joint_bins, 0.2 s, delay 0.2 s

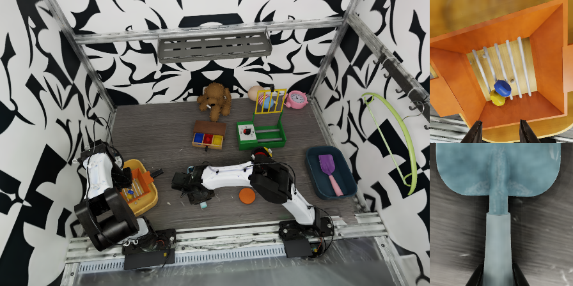R joints 71 127 93 -52 7 54, 161 101 17, 14 3 -99, 28 -96 1, 23. L joints 23 76 56 -70 0 12, 189 393 119, 0 0 -100, 23 -97 0, 32. Camera -181 50 940, 56 -3 -83, -8 -100 -2

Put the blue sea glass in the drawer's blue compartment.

126 114 124 118 127 128 0 129 129 124 133 129 144 94
